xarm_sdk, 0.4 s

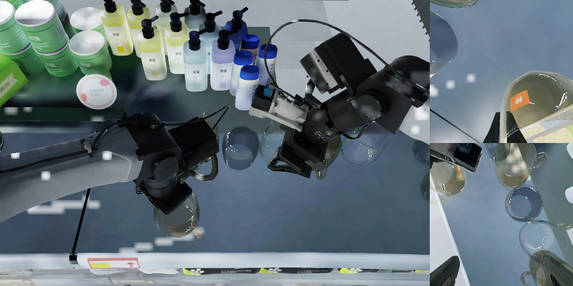R 287 -135 183, 12 45 -89, 93 -36 -5, 92. L 231 90 71, 9 7 -99, -71 -69 -11, 9. Camera -6 -1 709, 49 -2 -87, -1 -100 2
right.set_servo_cartesian([286.7, -135.3, 183.2, -176.5, -27.3, 67.3])
right.set_gripper_position(844)
left.set_servo_cartesian([231.3, 89.5, 70.8, -173.5, -0.6, -46.0])
left.set_gripper_position(79)

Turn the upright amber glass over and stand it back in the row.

right.set_servo_cartesian([332.3, -106.6, 170.3, -178.9, -18.6, 65.7])
right.set_gripper_position(847)
left.set_servo_cartesian([240.2, 80.1, 144.6, -174.8, -5.1, -46.7])
left.set_gripper_position(0)
